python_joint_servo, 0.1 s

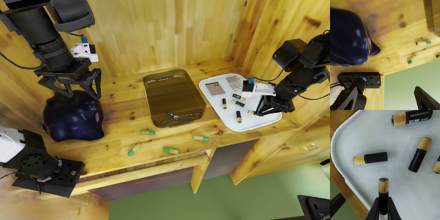R joints 19 102 61 -44 -14 -60, 291 -256 38, 1 27 -96, 98 -17 -4, 14. L joints -37 76 75 -90 0 -37, 159 279 201, -1 0 -100, -1 -100 0, 85. Camera -77 -5 439, 64 17 -75, 17 -98 -7
right.servo_j([0.330, 1.772, 1.062, -0.764, -0.247, -1.053])
right.gripper.move(0.014)
left.servo_j([-0.647, 1.321, 1.316, -1.571, 0.006, -0.647])
left.gripper.move(0.085)

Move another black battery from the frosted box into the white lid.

right.servo_j([0.321, 1.766, 1.027, -0.700, -0.244, -1.064])
right.gripper.move(0.000)
